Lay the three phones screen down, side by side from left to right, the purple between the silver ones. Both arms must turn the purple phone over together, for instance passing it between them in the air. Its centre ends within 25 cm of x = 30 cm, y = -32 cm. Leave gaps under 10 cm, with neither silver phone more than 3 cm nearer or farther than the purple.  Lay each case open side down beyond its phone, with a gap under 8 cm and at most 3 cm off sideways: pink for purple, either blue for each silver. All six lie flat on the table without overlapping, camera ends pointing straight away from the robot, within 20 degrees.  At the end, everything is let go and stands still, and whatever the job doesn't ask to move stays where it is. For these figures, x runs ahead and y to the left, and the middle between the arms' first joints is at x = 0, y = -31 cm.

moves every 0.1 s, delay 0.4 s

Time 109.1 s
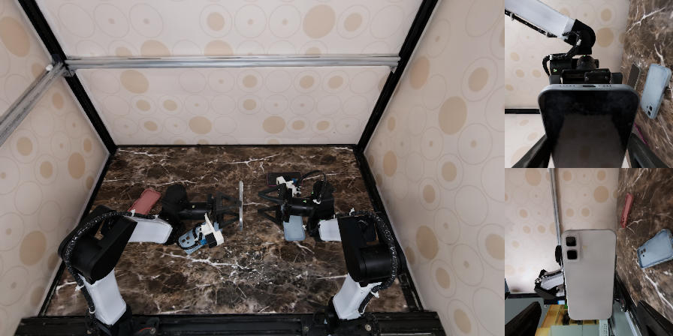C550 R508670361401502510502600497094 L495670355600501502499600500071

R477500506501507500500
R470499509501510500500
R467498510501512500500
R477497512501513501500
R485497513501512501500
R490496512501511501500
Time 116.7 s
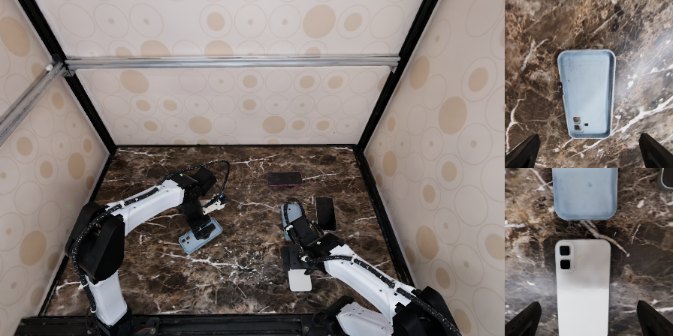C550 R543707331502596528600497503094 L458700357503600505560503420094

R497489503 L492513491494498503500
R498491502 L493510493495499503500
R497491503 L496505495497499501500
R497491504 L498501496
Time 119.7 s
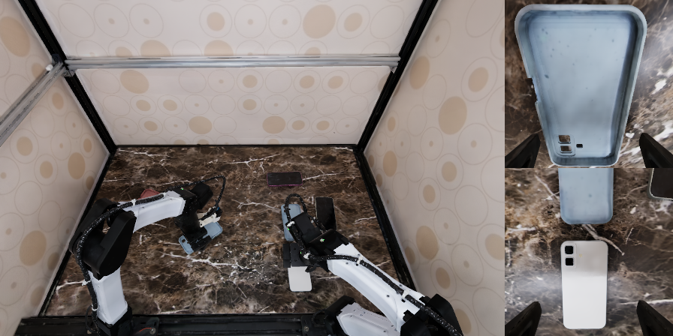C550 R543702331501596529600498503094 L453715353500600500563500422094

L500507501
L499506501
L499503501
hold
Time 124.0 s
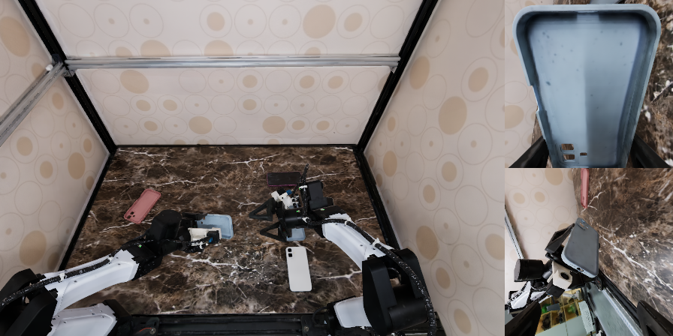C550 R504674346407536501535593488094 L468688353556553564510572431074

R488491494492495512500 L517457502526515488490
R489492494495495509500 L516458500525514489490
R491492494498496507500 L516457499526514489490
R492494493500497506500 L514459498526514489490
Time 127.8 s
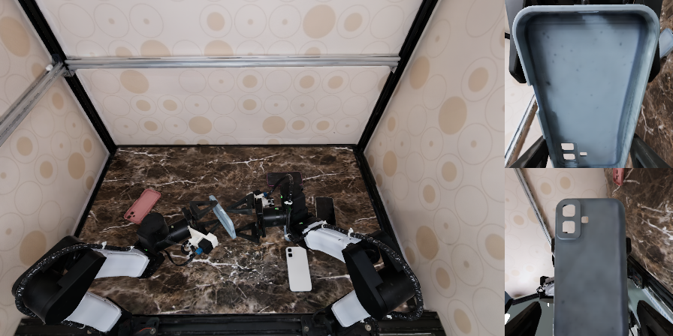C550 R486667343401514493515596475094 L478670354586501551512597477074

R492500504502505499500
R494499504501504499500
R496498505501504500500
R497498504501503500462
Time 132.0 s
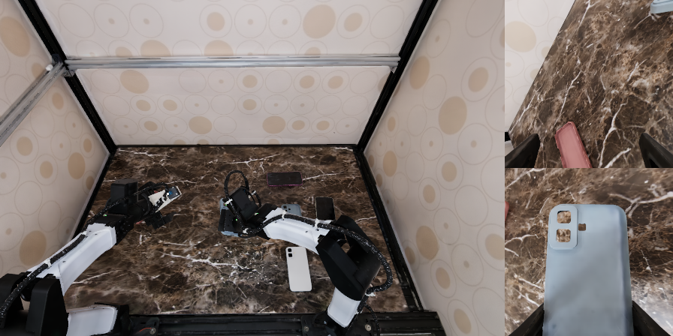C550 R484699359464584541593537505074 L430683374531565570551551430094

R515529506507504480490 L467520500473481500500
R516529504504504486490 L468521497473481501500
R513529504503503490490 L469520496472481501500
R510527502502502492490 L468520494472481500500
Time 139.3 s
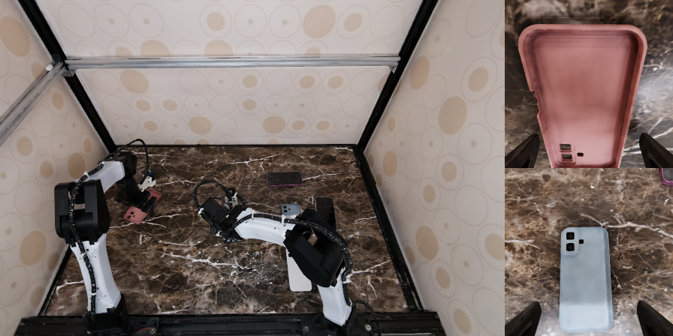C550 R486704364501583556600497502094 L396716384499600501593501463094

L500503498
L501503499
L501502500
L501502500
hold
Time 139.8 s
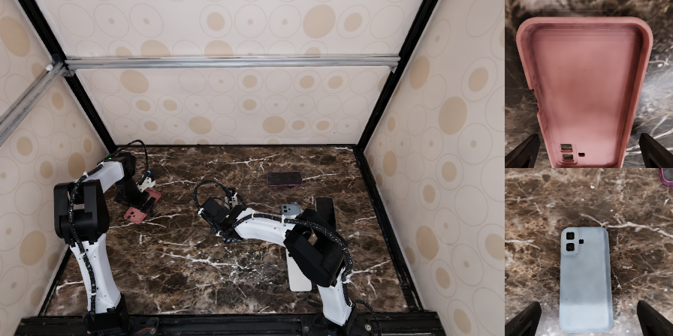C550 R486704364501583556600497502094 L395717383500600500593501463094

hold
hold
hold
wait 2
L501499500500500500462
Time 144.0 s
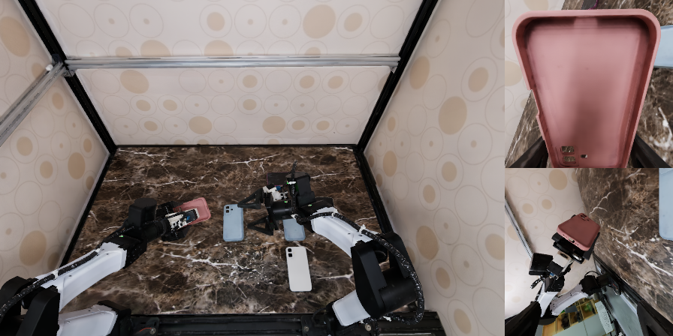C550 R496672351404529499528593475094 L449688363547555569532562429074

R495493489502496504500 L530459497528514493490
R499498491501496503500 L527459496527513493490
R501501492501497502500 L525460496526512493490
R501502492501497501500 L526464493524512493490
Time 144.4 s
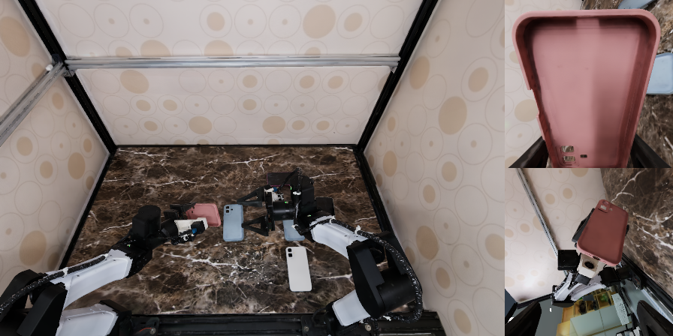C550 R493665349401513496514595473094 L461684360562538569520576439074

R502502492501497501500 L520468494520509494490
R502502492501497501500 L516467494520509494490
R501501493501497501500 L515468495520509494490
R501500495 L514471494519509494490
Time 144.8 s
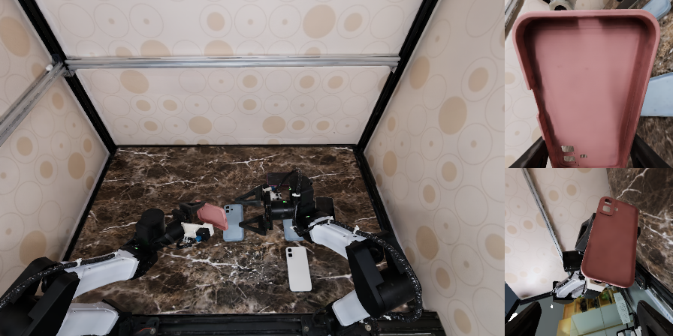C550 R492663349401511495512596473094 L468680359571526565515585450074

R501498497 L514473493518509494490
R500499498 L514471492518509494490
L511472493515507494490
L510473493517508494490
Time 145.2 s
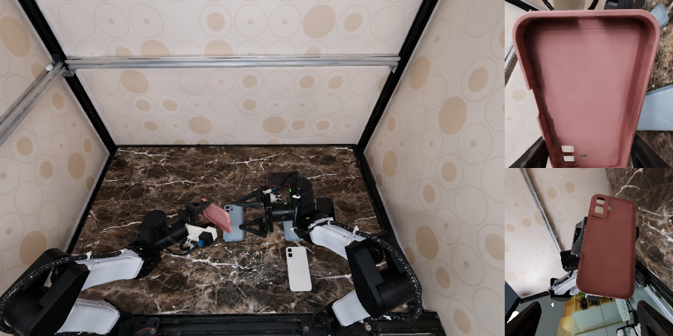C550 R492664347401511493512595473094 L473678358576519562512590458074

L510473493519510494490
L509476494516508494490
L506475495514506494490
L503472496512504494490
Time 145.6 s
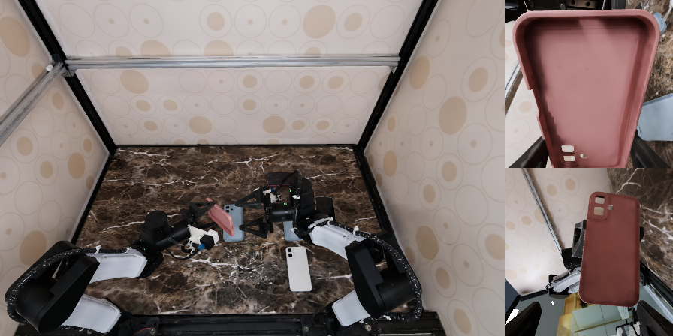C550 R492664347401510492512596473094 L476677357580514558510593464074

L502474497511502494490
L501477498509501495490
L501478499509501495490
L501481499508501496490
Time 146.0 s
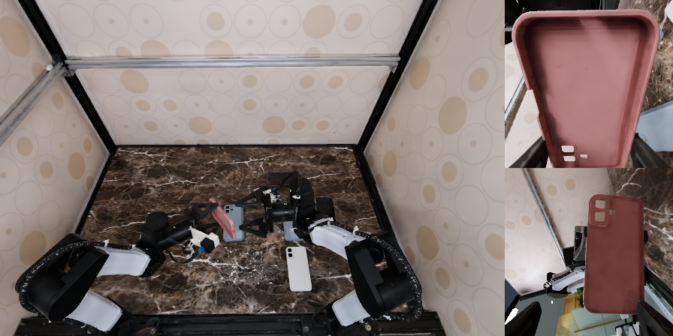C550 R492664347401510492512596474094 L478676356584510553508595469074

L500483499507501496490
L500488499505500497490
L500492499503500498490
L499496500
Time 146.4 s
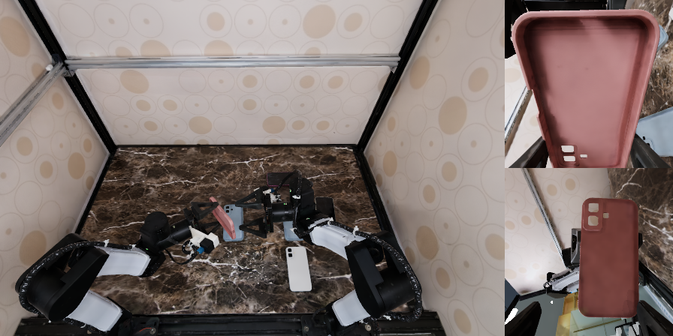C550 R492664347401510492512596474094 L478674356585506552510596473074

hold
hold
hold
L500502500
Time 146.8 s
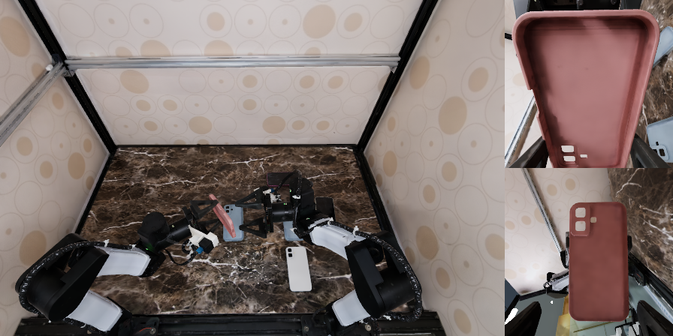C550 R492664347401510492512596474094 L479670355586501551512597478074

L500502500
L499502500
L499502500
L500503500
L500503500
L500502500
L500502500
L500502500
L500502501
hold
R492503500500502499500
R483505499501504497500
R478507499502506496500
R477507501502508496500
R484506505502508497500
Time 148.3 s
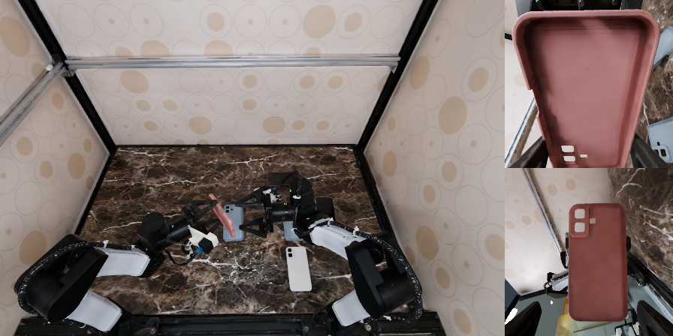C550 R492664347401510493512596474094 L478670355586501551512597478074

R489504506502507498500
R492502507501507498500
R492502505501506499500
R492502504501505499500
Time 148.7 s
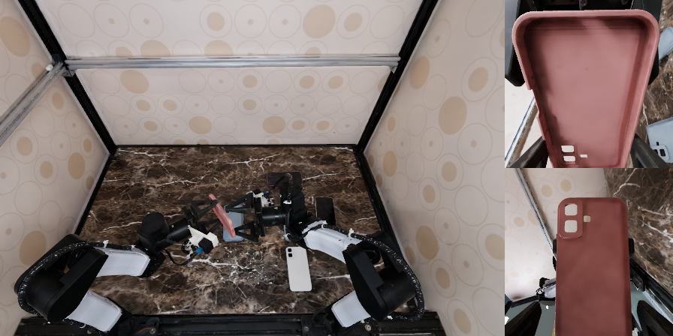C550 R485666344401514495515596475094 L478670355586501551512597478074

R493501504501504499500
R496500504501503500500
R498499504
R499498504500502501462
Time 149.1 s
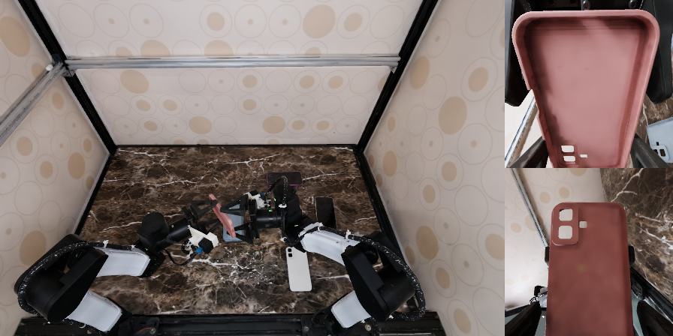C550 R482668344401517500517596476094 L478670355586501551512597478074

R499498503500501501462
R499498503500501501480
R499498503500501501483
R499498503500501501483
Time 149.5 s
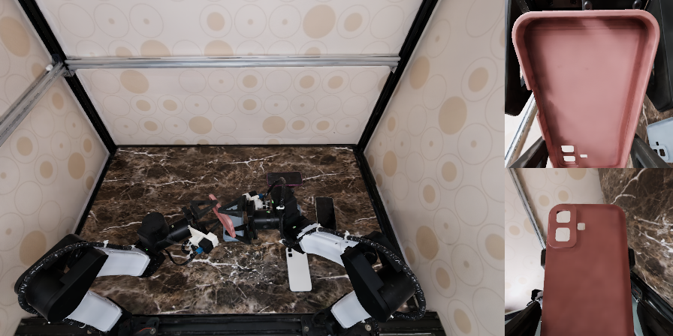C550 R481668344402518502517596477085 L478670355586501551512597478074

R499498502500501501483
R499498502
R499498502
R499498502 L500499500500500500522
R499498502 L500499500500500500522
R499498502 L500499500500500500517
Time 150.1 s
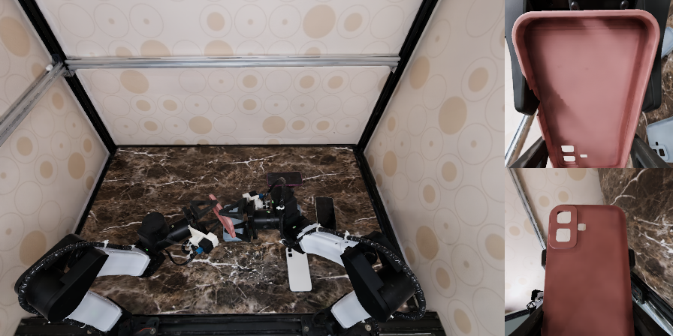C550 R481668344402518503517596476074 L478670355586501551512597478074

R500502500
R500504499
R500504499
R506503499 L495499497
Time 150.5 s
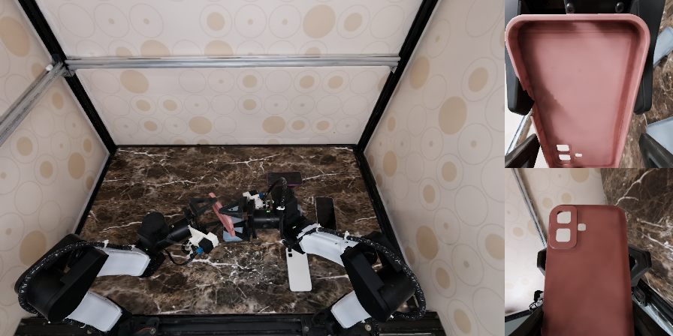C550 R481667345401517504515596477074 L478671355586501551512597477094

R512502498 L490498494
R523503499502499493490 L476497496
R533504498504500488490 L466497497
R538508499508501482490 L466500499
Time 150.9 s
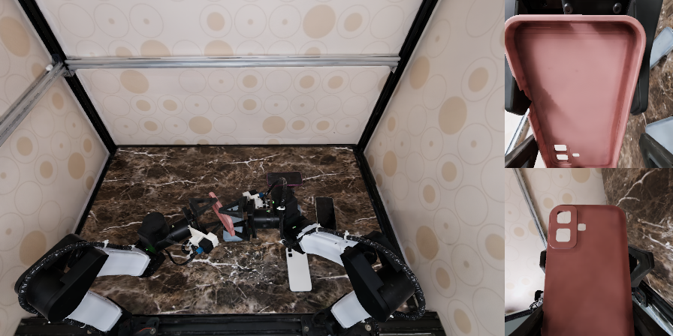C550 R481667345401516504515596477074 L478671355586501551512597477094

R535511501510500479490 L473503498498504501500
R528520503511500475490 L487506493498506501500
R523529505510501472490 L496507490498506501500
R522533505510501471490 L503505489498505501500
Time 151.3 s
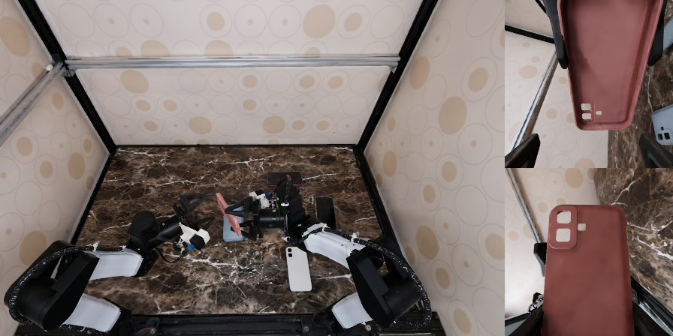C550 R487669347403523507521595477074 L470668358583499555514597480094

R521533507511502471490 L503505490498504501500
R522533509511502471490 L502505492498503501500
R521534510510503470490 L501505492499503501500
R520533510510503470490 L501505493
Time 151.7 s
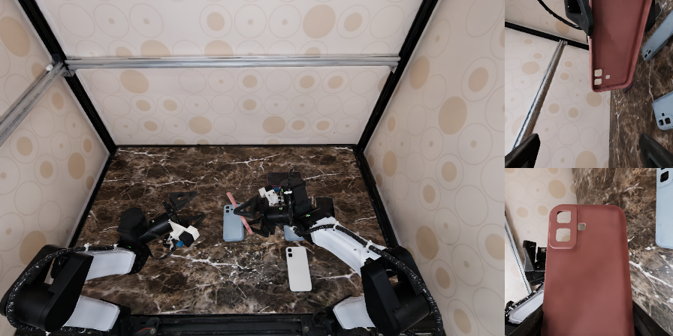C550 R494673349410542512541590487074 L464668359584500554514597479094

R520530511511503470490 L501504495
R521529513512503471490 L500501498
R522528514512503471490
R522527515512504471490
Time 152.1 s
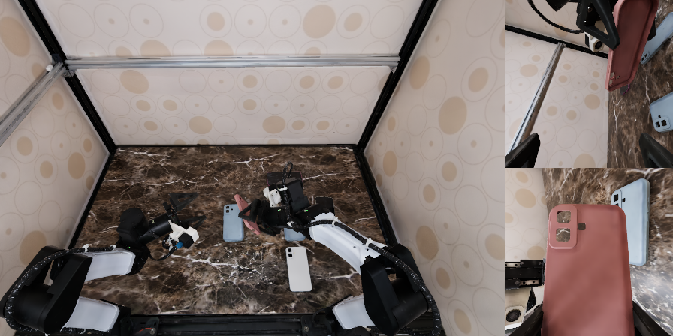C550 R499683353425562521563578495074 L465668357585501552513597478094

R522525515512504471490
R522524516512504471490
R523523517512504471490
R523522518513505471490
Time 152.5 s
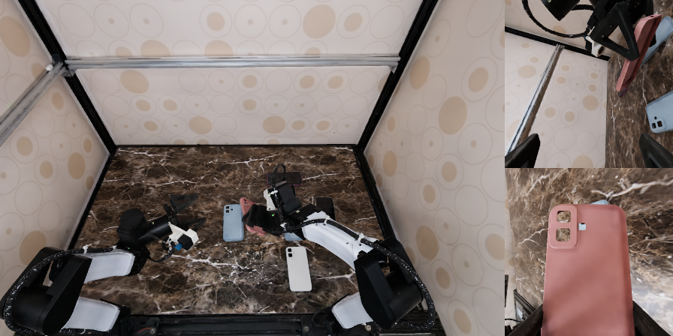C550 R503692356444577530581558501074 L465669357586501551513597477094

R522519519514505471490
R519516518515504472490
R518516517515505472490
R515516514512504479490
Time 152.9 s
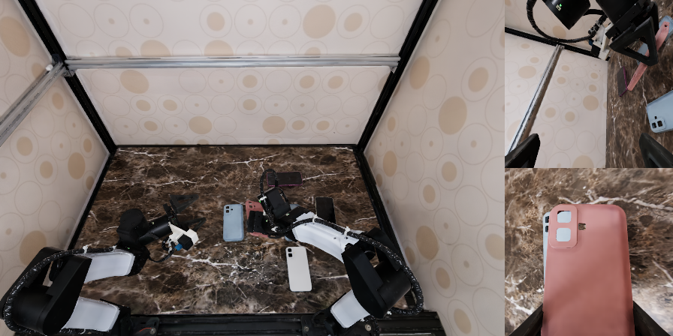C550 R508702359467586539594534504074 L465669356586501551512597478094

R513517511509504485490
R511517509507503491490
R510521504504503494490
R509520500502502495490
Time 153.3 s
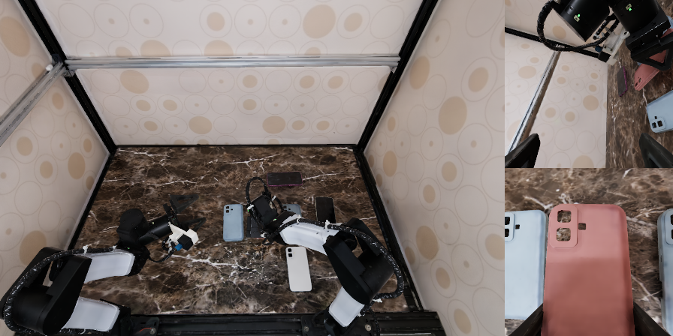C550 R511710362490586549600508505074 L465669356586501551512597478094

R508517499501501496490
R507509499501501496490
R507505499501501496490
R508504498501501496490
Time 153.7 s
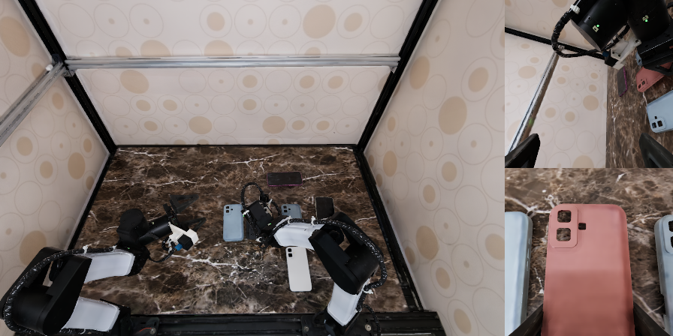C550 R512716364497584554600501503074 L465669356586501551512597478094

R508504497500501496490
R509505496500501496490
R510506496499501495490
R508505496499501496521
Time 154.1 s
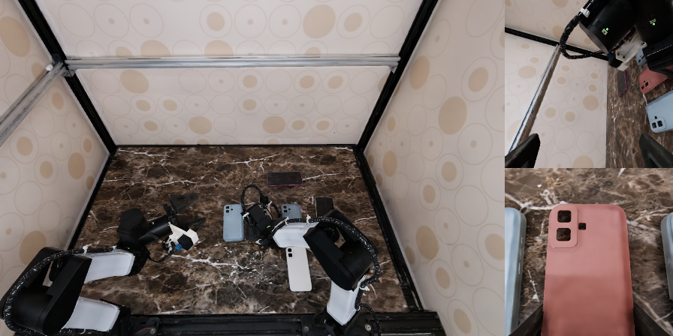C550 R512718365497583556600501503074 L465669356586501551512597478094

R506503497499501497521
R504503497499500498517
R504503497
R503503497
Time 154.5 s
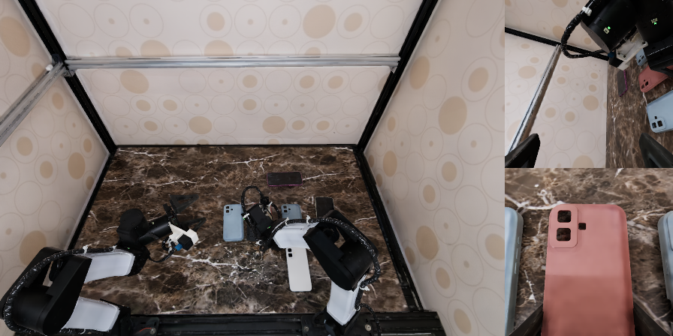C550 R513718365499583556600500502076 L465669356586501551512597478094

R502503497
R503494497
R503485497
R504471500
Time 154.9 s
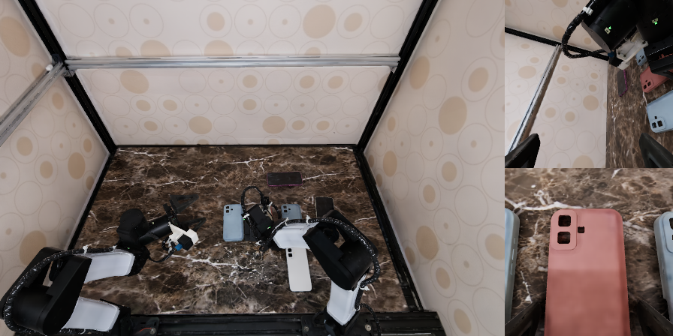C550 R513718365500582557600499502094 L465669356586501551512597478094

R504457504
R500453509
R501453522501500503500
R508460530
R511467532499500503500
R511475535498499503500
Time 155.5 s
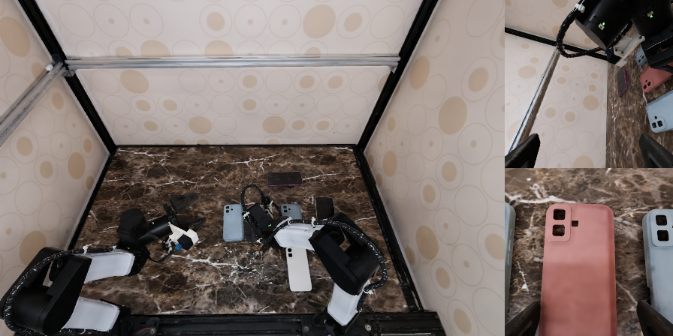C550 R515714363503584554600495503094 L465669356586501551512597478094

R510483536498497503500
R509488538498497503500
R510490540498496503500
R509489542498496504500
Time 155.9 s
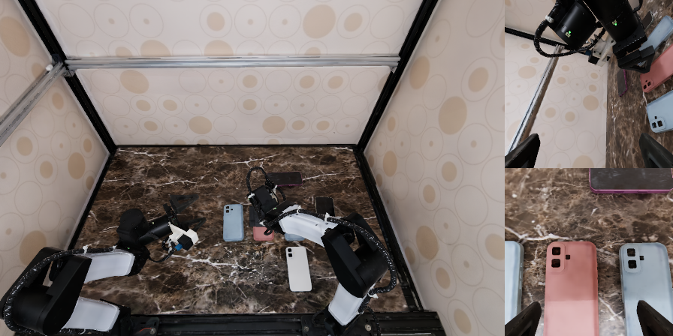C550 R519704372504584555600495501094 L465669356586501551512597478094

R508487543499496505500
R509486544500496505500
R509487543499496504500
R509487542500497504500
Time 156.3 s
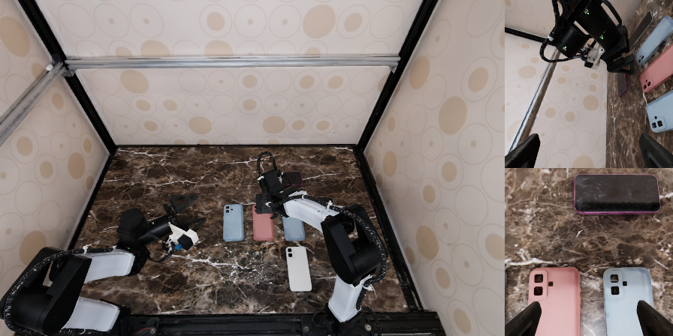C550 R525703383505586551600494501094 L465669356586501551512597478094

R510487543499497504500
R511488540499497504500
R510488539499497504500
R505489525500497504500
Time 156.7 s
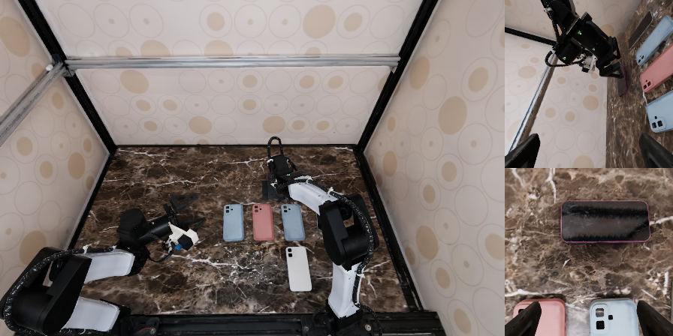C550 R530702396504587550600494501094 L465669356586501551512597478094

R502492521500497504500
R501493519500497504500
R501493523500498504500
R502493521501499504500
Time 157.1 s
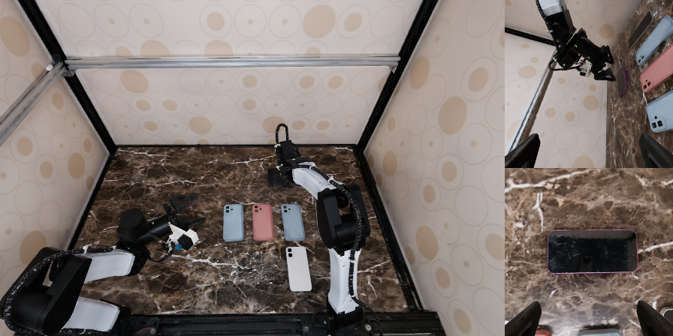C550 R535701408504588548600495502094 L465669356586501551512597478094

R501494517501499504500
R499495514502499504500
R497496514502499504500
R497497514502499505500
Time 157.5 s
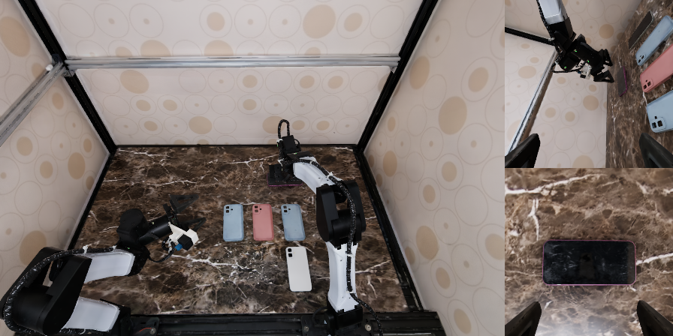C550 R536702413503589546600494503094 L465669356586501551512597478094

R497496515503499505500
R498496515503499505500
R498493514504500504500
R497490514505500504500
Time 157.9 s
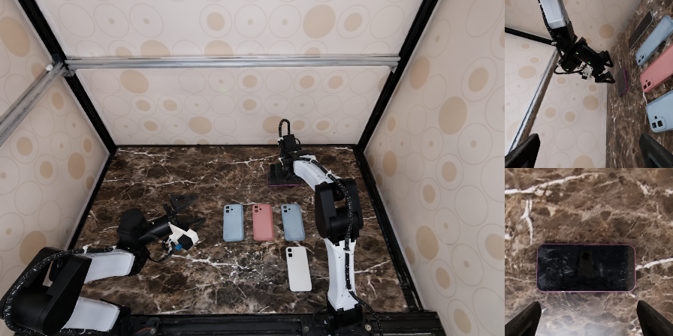C550 R537704414504589544600494504094 L465669356586501551512597478094

R496487514505500505500
R496487514505500505500
R496486514505500505500
R497487513505500505500
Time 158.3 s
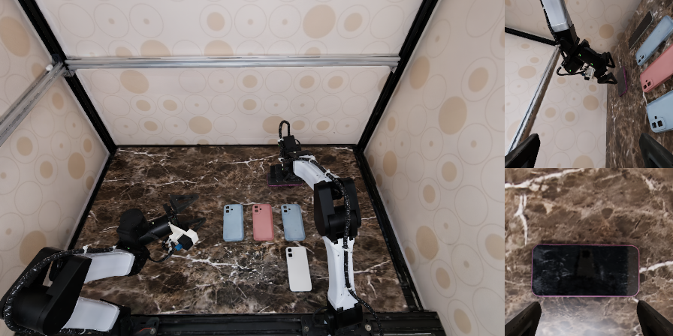C550 R537707415503590543600494504094 L465669356586501551512597478094

R497489511504500504500
R498493507503500503500
R498496504
R499498502
hold
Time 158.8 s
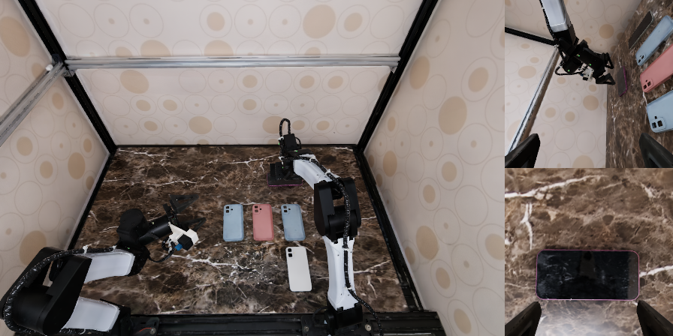C550 R537705417501589545600496504094 L465669356586501551512597478094

hold
hold
R501504508
R501507515
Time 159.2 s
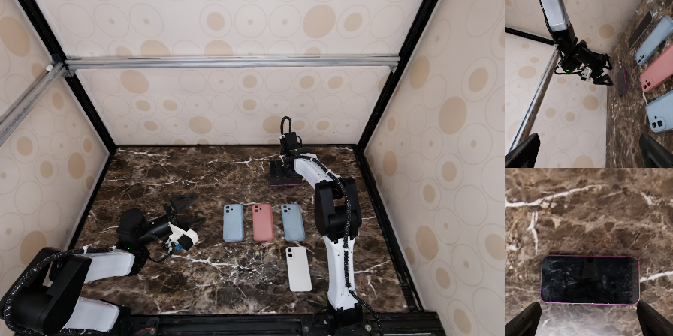C550 R536704418499589547600498505094 L465669356586501551512597478094

R501514525
R501519528499501499500
R501522528
R501523526496501499500
R502519519496501499500
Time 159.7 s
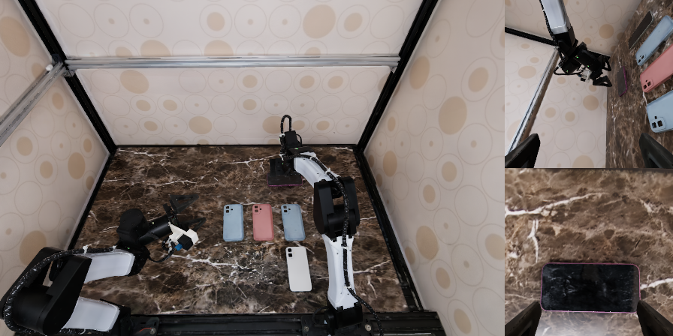C550 R536704422499588548600499504094 L465669356586501551512597478094

R502517513495500499500
R502517501495500498500
R502517495495500498500
R501519491495500498500
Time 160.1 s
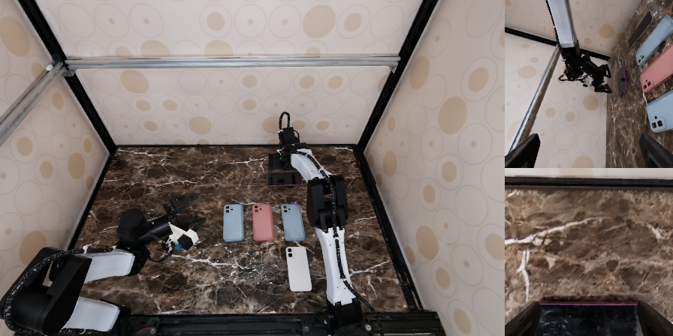C550 R535710435499586550600499503094 L465669356586501551512597478094

R501521491495499498500
R501524491495500499500
R501526491496500499500
R501524492496500499500
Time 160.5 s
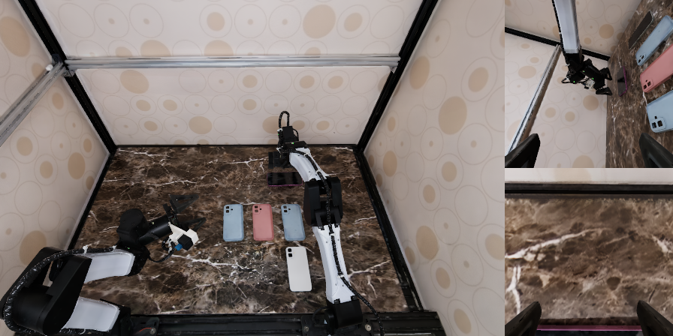C550 R536712439500586550600499502094 L465669356586501551512597478094

R501520494497499499500
R500513496
R501511496
R501512490497500499500
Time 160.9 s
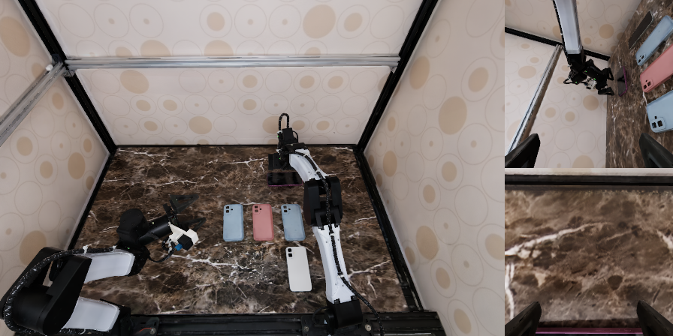C550 R536716437500587549600499502094 L465669356586501551512597478094

R501512486497500499500
R501510475497500499500
R501505466497499499500
R501506456496499498500
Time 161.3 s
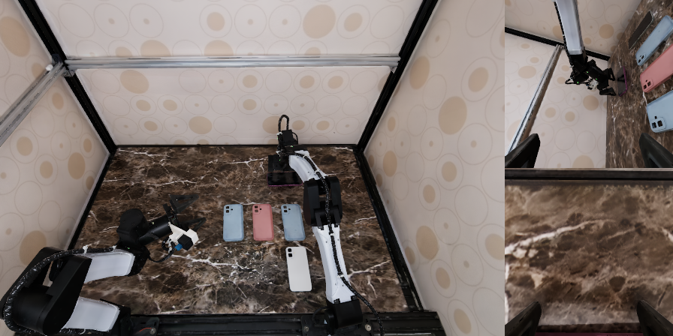C550 R536717438500587549600499502094 L465669356586501551512597478094

R501506453495500499500
R501505453495500499500
R499505454496500498500
R498505460496500498500
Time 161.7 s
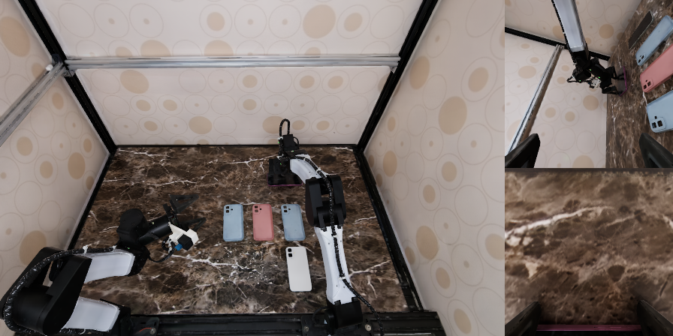C550 R537719432500586550600499502094 L465669356586501551512597478094

R497505467496500499500
R497505477496500499500
R498505481495500498500
R498496482495500498500
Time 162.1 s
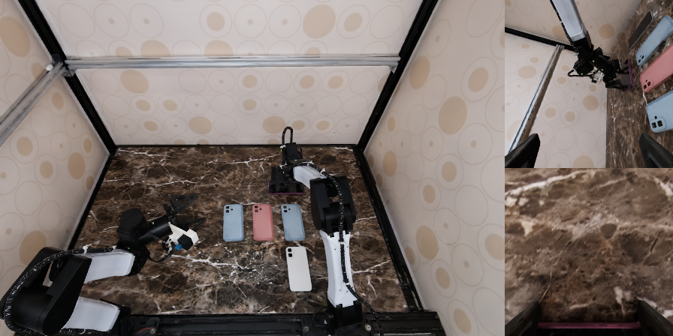C550 R538719423500586550600499502094 L465669356586501551512597478094

R499486482495500498500
R499472482494497498500
R499457483495494498500
R498455488498494499500
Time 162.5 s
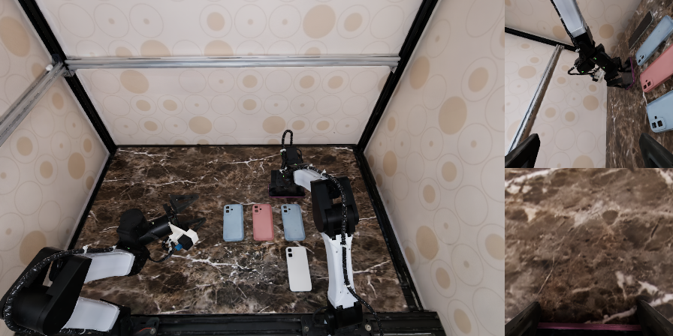C550 R538719420500586551600499502094 L465669356586501551512597478094

R498451491500487500500
R500454490500481500500
R501465488500475499500
R504474487500472499500
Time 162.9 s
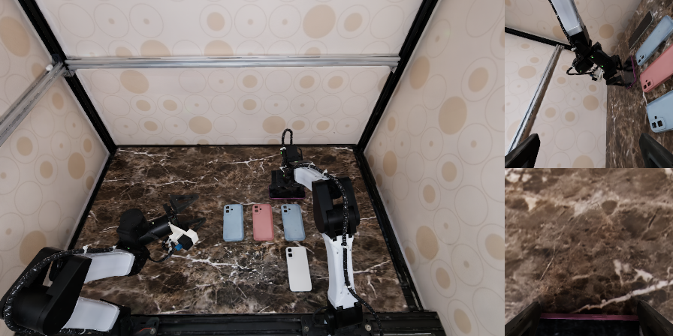C550 R538715417500589546600498503094 L465669356586501551512597478094

R503481487500471499500
R500485485500469499500
R498486485500469499500
R498484485501468500500
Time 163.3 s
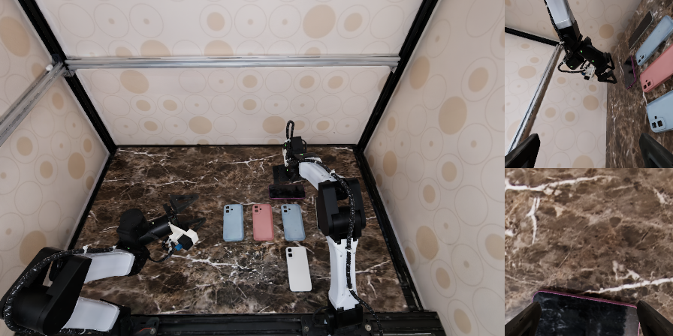C550 R539706416492588546598499519094 L465669356586501551512597478094

R498483486501468500500
R498483487501468501500
R497486486501468501500
R497492483499468501500
